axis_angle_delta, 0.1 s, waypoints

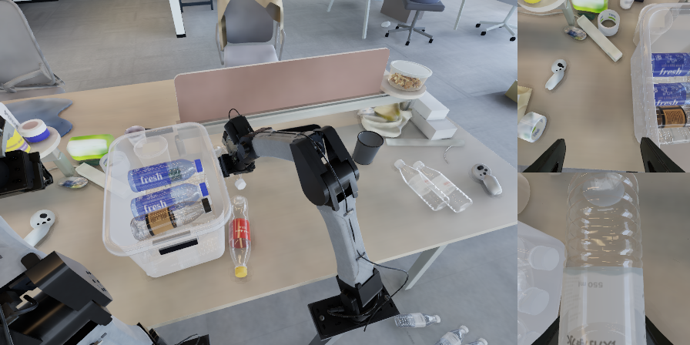R 493 -16 62, 43 33 -84, 23 -94 -25, 58. L 305 387 339, 54 3 -84, 6 -100 1, 70. Camera -115 45 719, 65 -18 -74, -26 -97 0

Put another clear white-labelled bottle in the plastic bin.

right position: -0.5 -1.9 11.0; rotation: 0.47 -0.75 -0.46 7.1; gripper: 5.1
left position: 0.0 -0.1 0.0; rotation: 0.65 -0.19 -0.73 0.6; gripper: 7.0
